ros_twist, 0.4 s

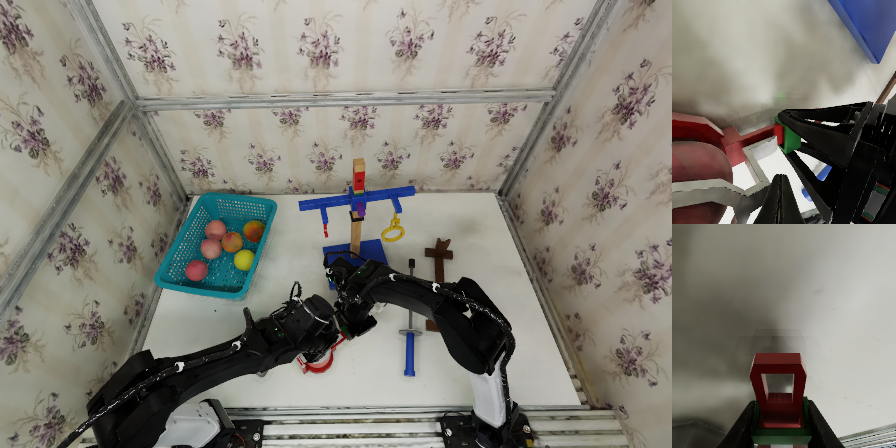R 236 2 32, -15 22 -96, -81 -58 -1, 34. L 206 39 79, 34 -47 -81, 48 -65 58, 0. Camera -113 27 923, 63 0 -78, -2 -100 -1

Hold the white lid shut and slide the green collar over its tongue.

right_twist: {linear: {x: -0.008, y: -0.010, z: 0.003}, angular: {x: -0.03, y: 0.02, z: 0.00}}
right_gripper: {position: 0.064}
left_twist: {linear: {x: 0.001, y: -0.004, z: 0.062}, angular: {x: -0.12, y: -0.09, z: -0.01}}
left_gripper: {position: 0.000}
